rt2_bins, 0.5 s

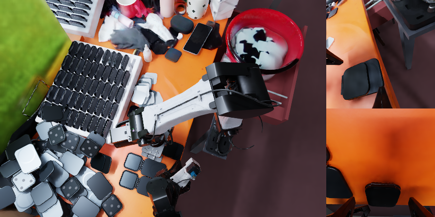R 182 -81 32, -23 2 -97, -1 -100 -2, 78. L 111 -43 16, 3 -80 -60, -90 25 -37, 0. Camera 146 7 770, 11 -28 -96, -93 -36 0

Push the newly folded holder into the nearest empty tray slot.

0 128 128 128 128 129 127 43 129 125 133 125 126 127 255
